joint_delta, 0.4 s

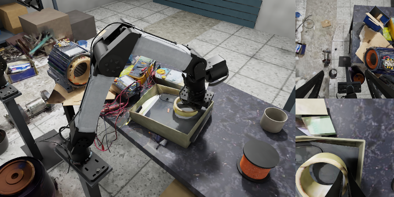R joints -30 114 86 -46 -10 -37, 396 -497 64, 33 1 -95, 13 -99 3, 10. L joints 12 78 97 -83 7 11, 279 341 293, 45 -2 -89, -1 -100 2, 95. Camera -205 -760 635, 59 50 -64, 64 -76 0

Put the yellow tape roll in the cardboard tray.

R506511503517515507493
